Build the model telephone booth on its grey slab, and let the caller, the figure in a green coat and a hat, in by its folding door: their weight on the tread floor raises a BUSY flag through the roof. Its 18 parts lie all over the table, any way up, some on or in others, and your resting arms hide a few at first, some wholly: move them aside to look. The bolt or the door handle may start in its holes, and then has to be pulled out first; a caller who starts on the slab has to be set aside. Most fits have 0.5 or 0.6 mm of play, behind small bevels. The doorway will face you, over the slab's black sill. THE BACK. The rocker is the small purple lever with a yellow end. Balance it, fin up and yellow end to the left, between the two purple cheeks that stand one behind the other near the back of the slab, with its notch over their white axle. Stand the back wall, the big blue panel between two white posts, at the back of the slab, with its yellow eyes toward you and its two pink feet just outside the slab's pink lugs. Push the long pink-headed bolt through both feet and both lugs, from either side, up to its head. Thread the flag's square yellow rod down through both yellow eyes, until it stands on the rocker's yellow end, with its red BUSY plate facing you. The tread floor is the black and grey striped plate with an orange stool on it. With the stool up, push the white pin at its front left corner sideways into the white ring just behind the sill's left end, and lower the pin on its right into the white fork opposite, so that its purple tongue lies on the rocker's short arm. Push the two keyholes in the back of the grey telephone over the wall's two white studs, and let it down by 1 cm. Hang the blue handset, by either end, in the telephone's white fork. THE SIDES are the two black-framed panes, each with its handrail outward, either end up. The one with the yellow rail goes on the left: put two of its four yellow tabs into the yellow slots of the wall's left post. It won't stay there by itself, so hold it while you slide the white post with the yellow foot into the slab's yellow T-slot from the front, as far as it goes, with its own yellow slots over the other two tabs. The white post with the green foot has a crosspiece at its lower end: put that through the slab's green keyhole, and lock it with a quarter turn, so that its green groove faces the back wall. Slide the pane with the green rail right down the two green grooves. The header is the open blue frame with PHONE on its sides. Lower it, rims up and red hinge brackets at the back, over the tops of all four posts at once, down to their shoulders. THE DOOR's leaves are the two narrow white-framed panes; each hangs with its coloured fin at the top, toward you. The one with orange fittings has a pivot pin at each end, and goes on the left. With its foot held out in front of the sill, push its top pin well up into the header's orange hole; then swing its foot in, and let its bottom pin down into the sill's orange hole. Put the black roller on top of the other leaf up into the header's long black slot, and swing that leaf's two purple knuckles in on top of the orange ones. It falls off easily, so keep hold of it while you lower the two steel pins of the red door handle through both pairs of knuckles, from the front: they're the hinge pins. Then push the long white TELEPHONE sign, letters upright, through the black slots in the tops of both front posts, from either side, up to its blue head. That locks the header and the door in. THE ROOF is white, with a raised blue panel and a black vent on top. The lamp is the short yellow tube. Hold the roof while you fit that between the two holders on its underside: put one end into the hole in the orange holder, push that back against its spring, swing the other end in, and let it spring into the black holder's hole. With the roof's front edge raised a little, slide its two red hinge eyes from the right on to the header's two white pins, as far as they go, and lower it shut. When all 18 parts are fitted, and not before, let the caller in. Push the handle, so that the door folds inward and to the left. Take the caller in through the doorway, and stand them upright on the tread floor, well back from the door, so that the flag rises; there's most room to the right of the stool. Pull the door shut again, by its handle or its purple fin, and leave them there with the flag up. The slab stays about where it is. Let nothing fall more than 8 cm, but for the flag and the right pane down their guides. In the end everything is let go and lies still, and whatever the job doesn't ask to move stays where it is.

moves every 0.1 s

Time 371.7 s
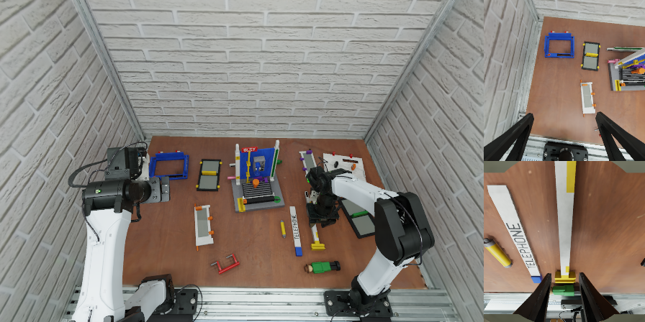C551 R575712346500598482600501502039 L436654347492583555599500513088

hold
hold
hold
R500507499
R500514497
R499517497
